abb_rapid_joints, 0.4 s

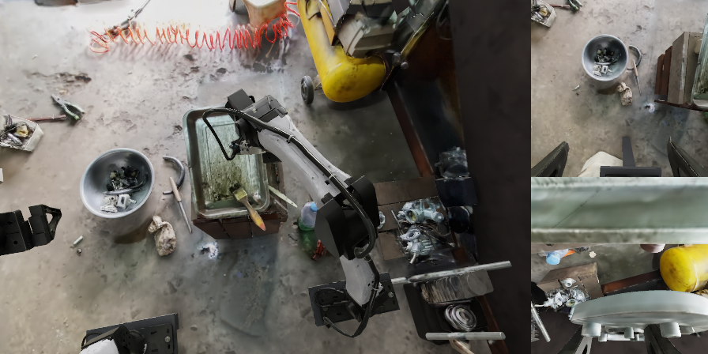R joints 25 126 116 -79 27 -58, 418 -173 451, 20 -39 -90, 97 -6 24, 44. L joints 13 77 99 -85 6 12, 275 338 643, 48 1 -88, 0 -100 -1, 92. Camera 109 -66 1156, 31 -6 -95, -18 -98 0
T_ROB_R: MoveAbsJ [25.4,126.4,115.6,-79.4,26.7,-57.7], vmax, fine, tool0;
T_ROB_R: g_MoveTo 44.3;
T_ROB_L: MoveAbsJ [13.4,77.0,99.5,-84.5,6.3,12.2], vmax, fine, tool0;
T_ROB_L: g_MoveTo 91.8;

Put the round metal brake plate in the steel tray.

T_ROB_R: MoveAbsJ [32.2,130.5,125.1,-80.9,31.4,-74.9], vmax, fine, tool0;
T_ROB_R: g_MoveTo 0.0;
